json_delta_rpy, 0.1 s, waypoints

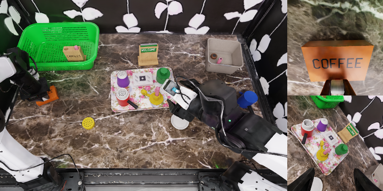R 262 -114 220, 71 44 -55, 69 -56 45, 65. L 330 415 41, 2 1 -100, 44 -90 0, 20. Camera -3 -2 719, 45 -1 -89, 0 -100 1

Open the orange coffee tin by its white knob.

{"right": {"position": {"x": -0.4, "y": 0.6, "z": 0.0}, "rotation": {"roll": 0.2, "pitch": -0.1, "yaw": 0.2}, "grip": 0.71}, "left": {"position": {"x": -15.1, "y": -7.7, "z": -0.1}, "rotation": {"roll": -0.9, "pitch": 1.8, "yaw": 0.6}, "grip": 0.08}}
